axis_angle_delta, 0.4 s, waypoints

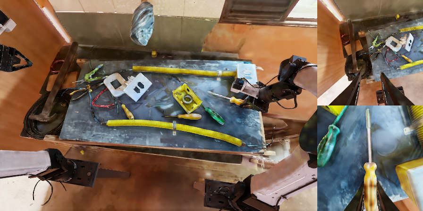R 341 -333 25, 9 38 -92, 96 -29 -3, 25. L 289 412 260, 44 -8 -89, -17 -99 1, 44. Camera 30 -72 638, 39 11 -91, 14 -99 -6

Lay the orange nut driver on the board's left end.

right position: -2.7 9.8 6.0; rotation: 0.16 -0.80 0.57 1.9; gripper: 1.5
left position: 0.0 0.0 0.0; rotation: -0.80 -0.49 -0.35 0.1; gripper: 4.6
